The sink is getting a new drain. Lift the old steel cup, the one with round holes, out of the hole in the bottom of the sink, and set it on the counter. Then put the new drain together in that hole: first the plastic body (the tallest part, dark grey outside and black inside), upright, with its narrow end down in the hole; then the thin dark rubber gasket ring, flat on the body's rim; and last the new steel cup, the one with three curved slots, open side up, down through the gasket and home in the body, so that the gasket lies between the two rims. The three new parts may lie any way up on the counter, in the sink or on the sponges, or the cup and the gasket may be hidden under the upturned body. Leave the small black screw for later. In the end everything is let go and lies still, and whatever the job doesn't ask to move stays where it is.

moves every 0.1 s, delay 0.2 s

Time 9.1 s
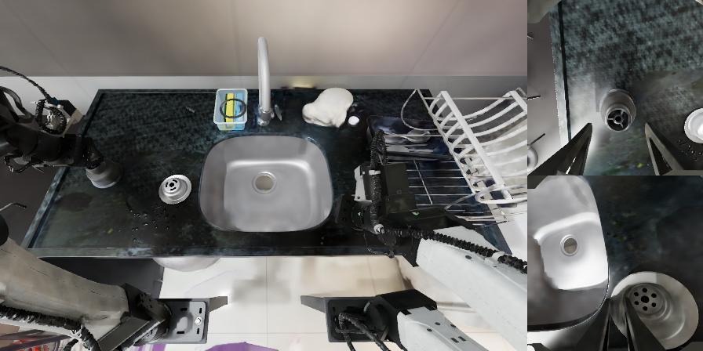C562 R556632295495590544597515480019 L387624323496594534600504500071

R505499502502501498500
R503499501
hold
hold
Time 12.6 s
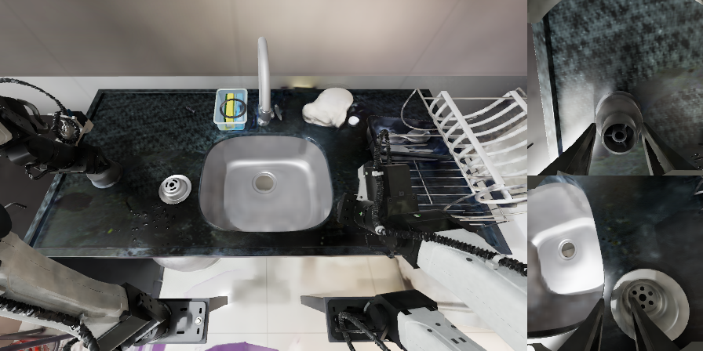C562 R558632296498589546597513478035 L387633323495594532600506499059

L501500499500500500492
L501499499500500500492
L500499500500500500492
L500498500500500500492
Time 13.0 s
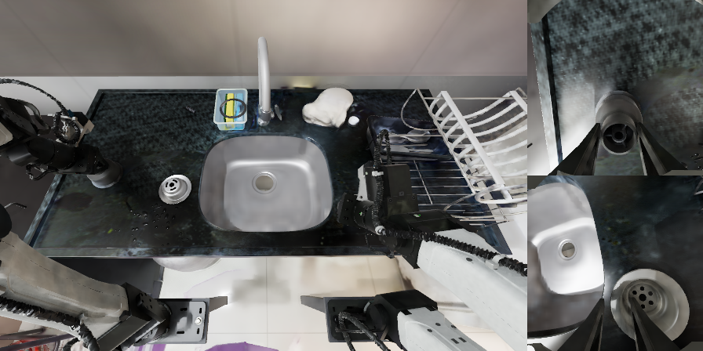C562 R558632296498589546597513478035 L387634323495595532600505499047

L500498500500500500492
L500498500500500500495
L500498500500500500495
R498494494497500501500 L509489494497498494506
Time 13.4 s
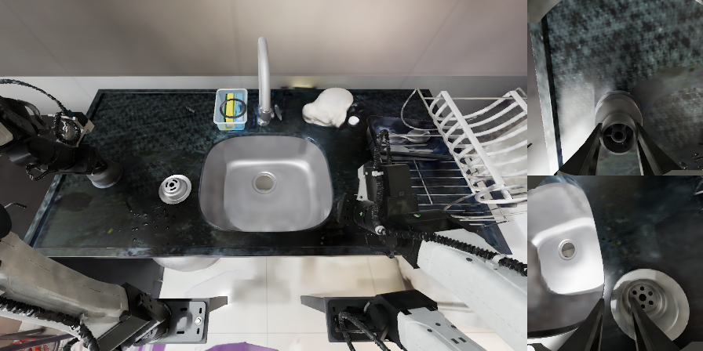C562 R558632296498589546597513478035 L387634323495595532600505499042

R497488489494499502500 L518480488495496488500
R491476492495499508500 L524473490494491479500
R485466500497500515500 L528467495494486471500
R474467505496503525500 L537466498494481465500
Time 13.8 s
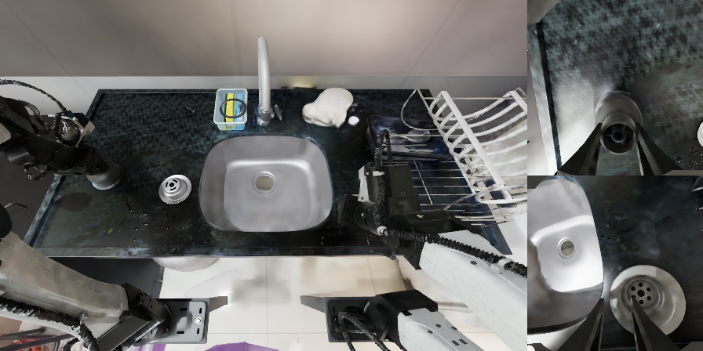C562 R558631294498590544597513478035 L389633321499596529600501500042

R465473507493505533500 L548472496493479460500
R448479508490505539500 L562481488489478454500
R435482510488504543500 L570481486488477452500
R425482511488503545500 L573478488489477452500
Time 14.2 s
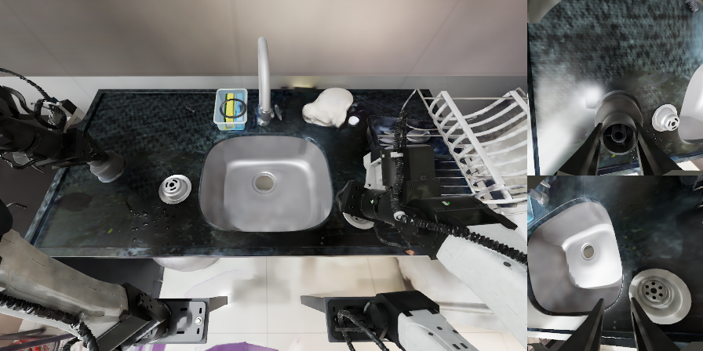C562 R552621298481587546592532476035 L399623321519594527597477512042

R419477514490501546500 L575476489489477452500
R421475516492501544500 L579475487489477451500
R425474516493501542500 L578468488490476452500
R432475514494501538500 L574462491492475453500
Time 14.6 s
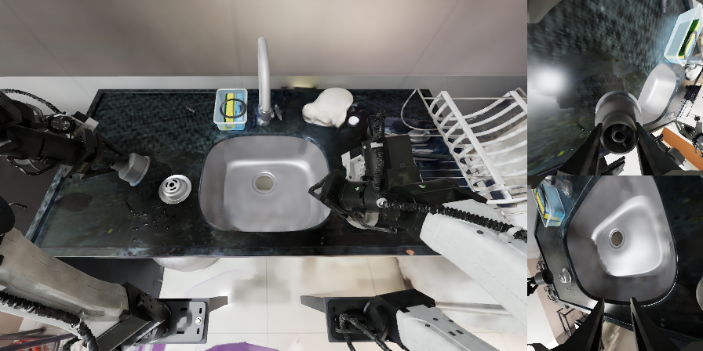C562 R533621300451579536573560468035 L419622317550583523576445534042

R439478510493500535500 L570460494492474454500
R448483506493499531500 L567464495493477456500
R453486504492499529500 L565468494493479458500
R458486503493499526500 L554471495494483464500
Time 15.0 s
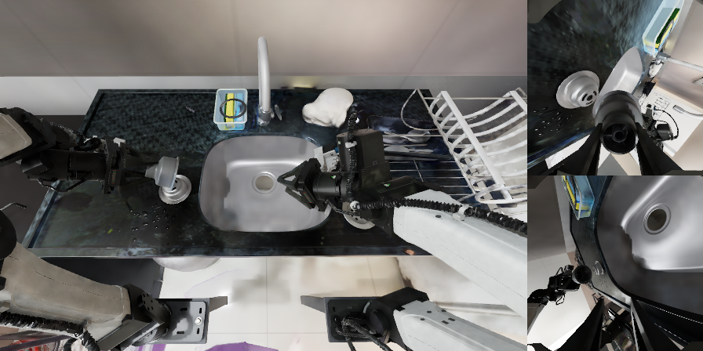C562 R514617304428561534550579465035 L443617310574562527541427554042

R460485503494499525500 L543471498496486469500
R463485502495498524500 L529472502499489476500
R465486501495498523500 L523475501499492479500
R468490499495497520500 L516478501500494483500
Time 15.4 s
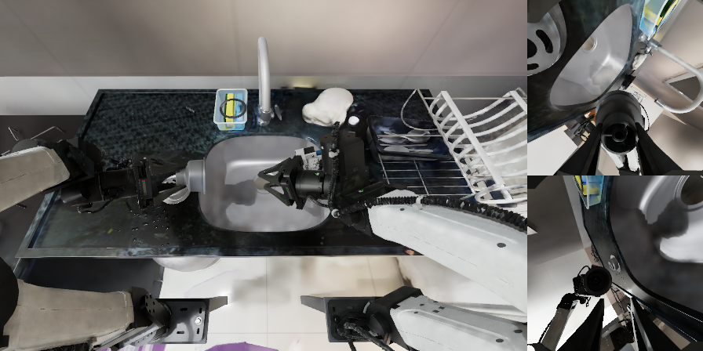C562 R502616306417546531532585459035 L462613305584542533512425565042

R471492497495497518500 L512481501500496486500
R476495496496497515500 L507482502501497488500
R480497495496497513500 L506482502502498490500
R485499494496497510500 L506483500502499491500
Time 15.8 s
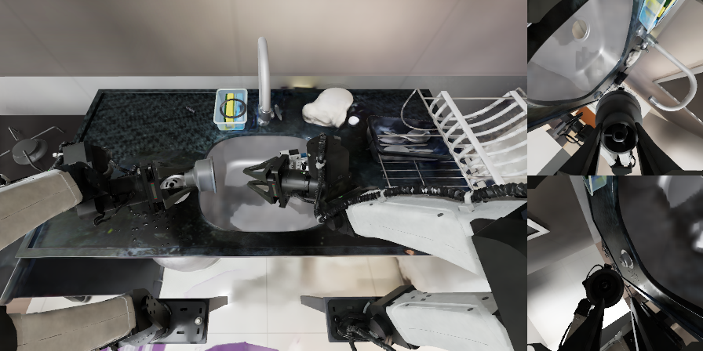C562 R493615307411534530518587455035 L467611304586535538500427568042

R489500494497497507500 L507484498502500491500
R493500493498497505500 L506485498502501492500
R495502493498497504500 L505486498502501492500
R496503493498497503500 L504486499502501493500
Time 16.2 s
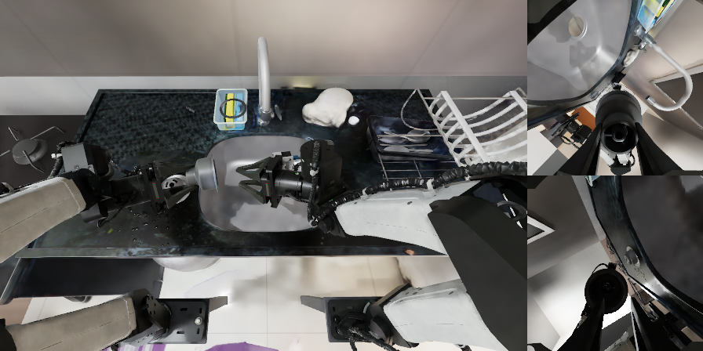C562 R489615307408527529511587453035 L468610305586533539497427568042

R496505492497496502500 L504486498502501493500
R497506492497496501500 L504486498502501493500
R497506492497496501500 L504486498503501493500
R497505493498497501500 L504488498502501494500
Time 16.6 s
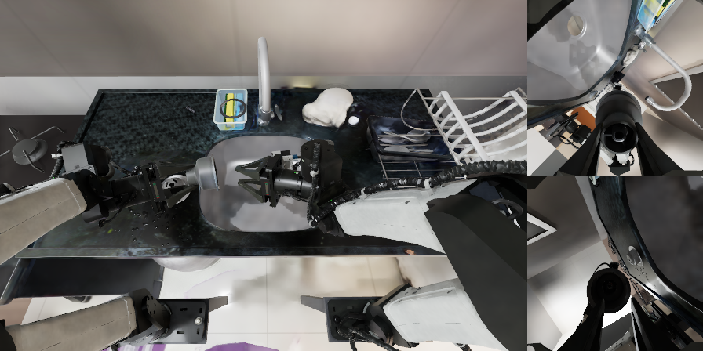C562 R489614307408526529510588453035 L468609305586532539496427568042

R498503494 L503491498502501496500
R499500497 L501495499
L500498500
hold
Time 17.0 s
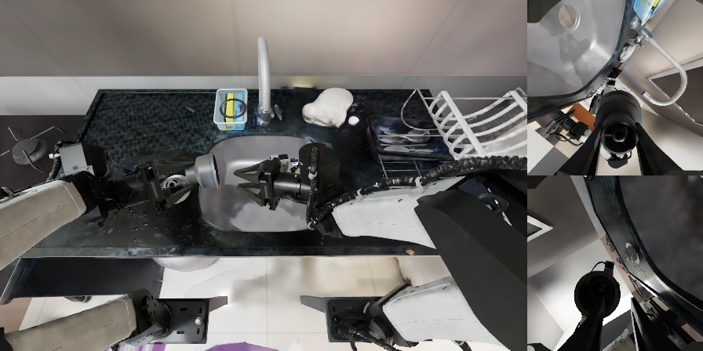C562 R488616305407526526510587451035 L469606304588527539492426567042

hold
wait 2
R492499500500498502500
R483498498500496504500
R478498497499496504500
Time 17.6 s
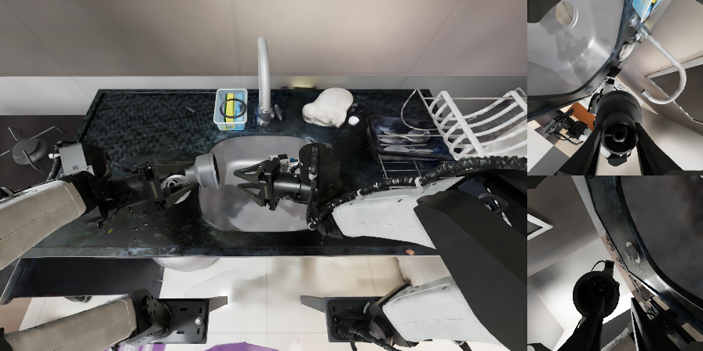C562 R488616305407525526510587452035 L469606304588526539492426567042

R476494499500497504500
R478488503503499504500
R481487506504501503500
R482489506503502502500
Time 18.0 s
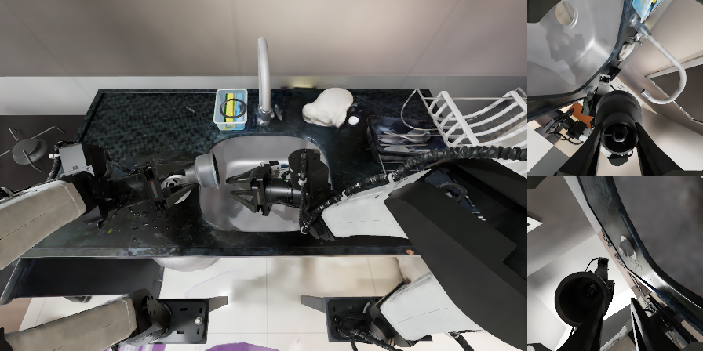C562 R482619301405525520511585449035 L469606304588526539492426567043

R482491506503502502500
R486492507503502501500
R491494507502502501500
R494494507
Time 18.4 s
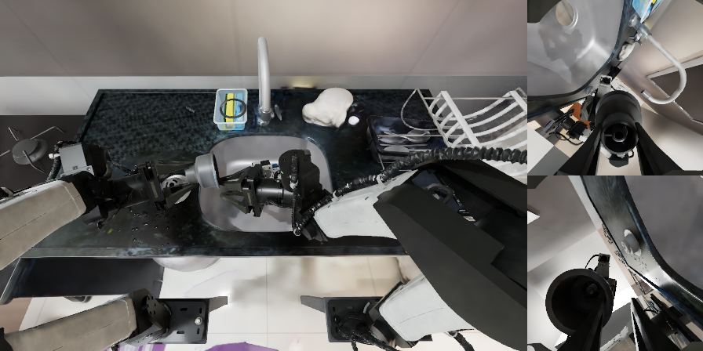C562 R478617301404523518511586450035 L469606304588526539492426567043

R495494507
R495494507
R495494507
R496496507
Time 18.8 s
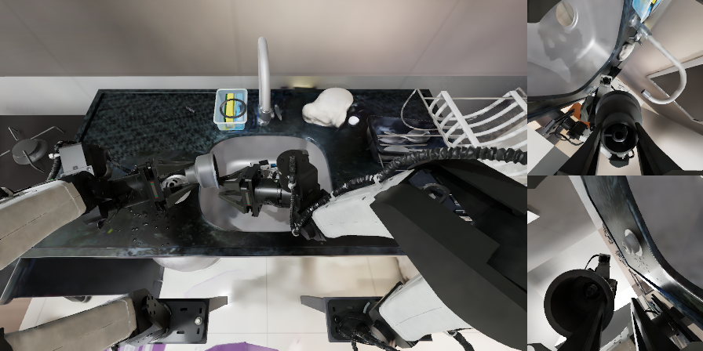C562 R477617301404522518510586450035 L469606304588526539492426566043

R498499506
R501501504
R501502502
hold
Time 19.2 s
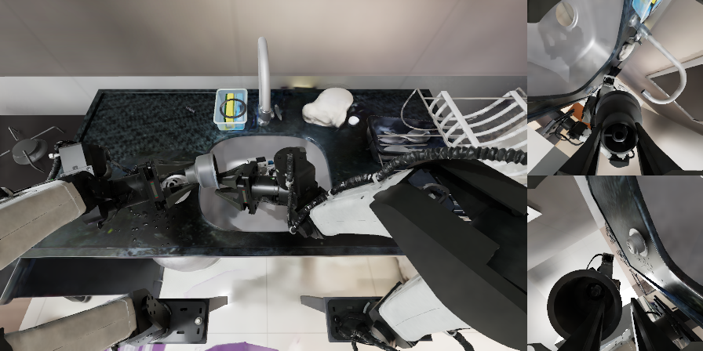C562 R475615302404521519510587452035 L469606304588526539492426566043

hold
R501501500500500499495
R501501500500500500495
R501501500500500500492
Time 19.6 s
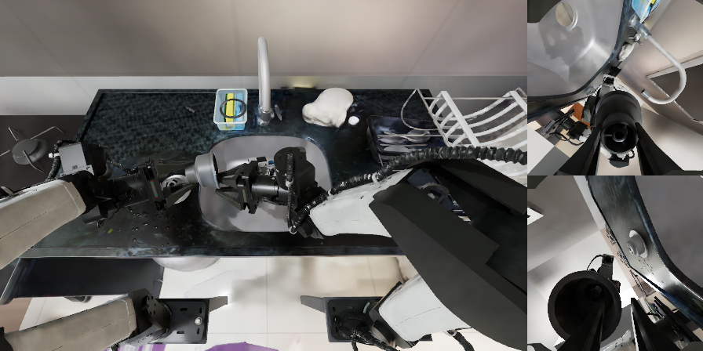C562 R476615302404521520509587452034 L469606304588526539492426566043

R501501500500500500492
R500501500500500500492
R500501500500500500492
R500501500500500500492
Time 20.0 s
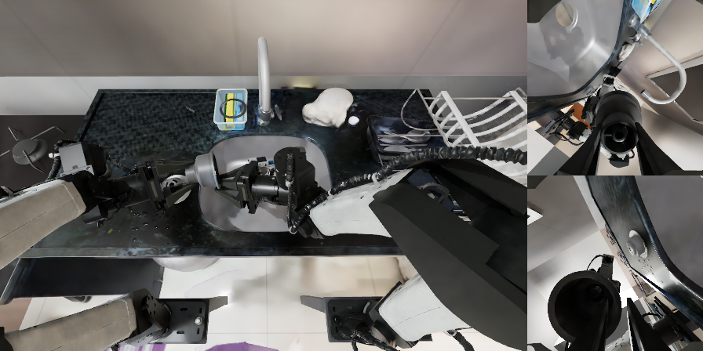C562 R476615302404521520509587451025 L469606304588526539492426566043

R500500499500499500492
R500500499500499500493
R500500498500499500493
R500500498501499500494
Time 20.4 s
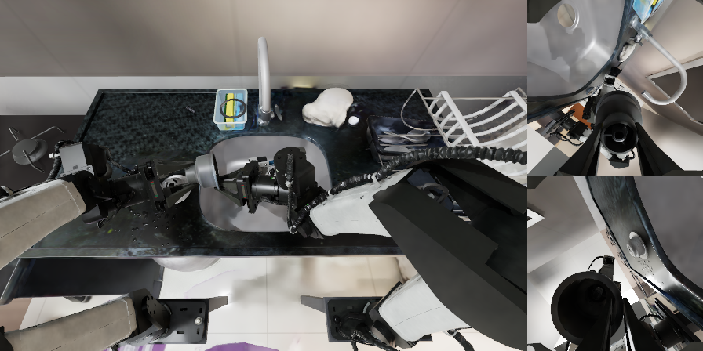C562 R476616303405522521509587451015 L469606304588527539493426567043

R500499498502499500495
R500499498502499500506
hold
hold
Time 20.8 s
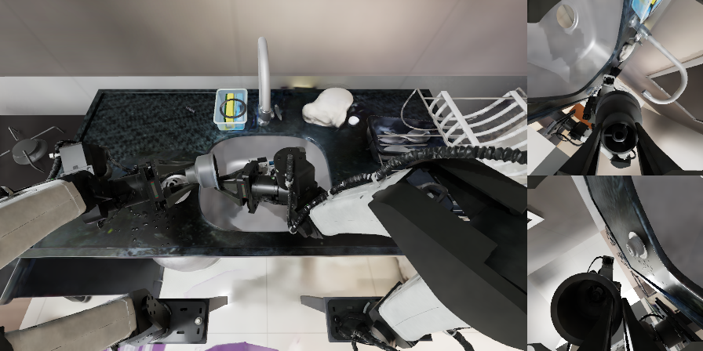C562 R476616303405522521509586450013 L469606304588527539493425566043

hold
hold
L501499499499500499528
L501499499499500499528
L500499499500500500517
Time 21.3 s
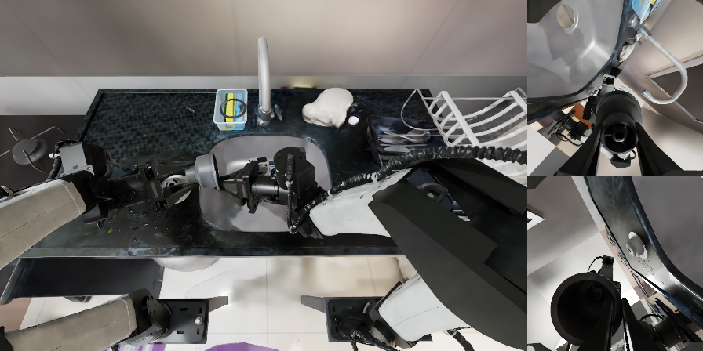C562 R476616303405522521509586450013 L469606304588527539493425566043

hold
hold
hold
L500500497
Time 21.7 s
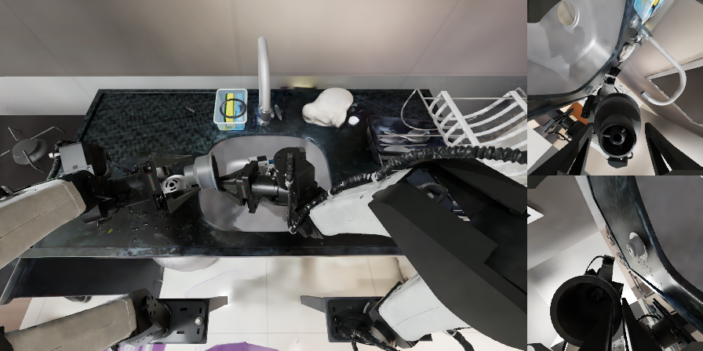C562 R476616303405522521510588453012 L469606304588526539492427568070

L499500495502501501500
L498499493
L497499492501502500500
L495499492
L494500491
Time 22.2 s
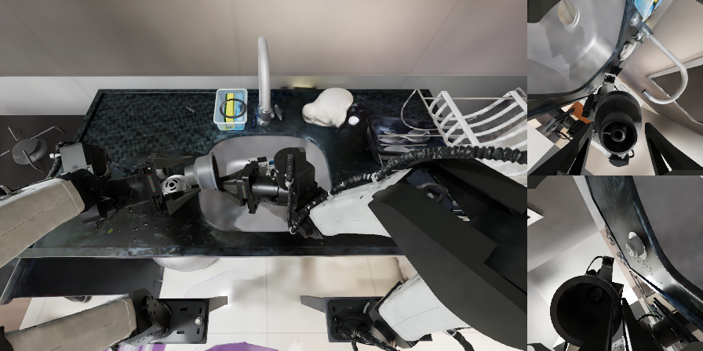C562 R476616302405522521509587452012 L469605303589526538493426567070

R504511501500500493500 L493501490
R509524501499501486500 L492500490500501500500
R515530503500502480500 L491499490
R519528508502503477500 L491499489
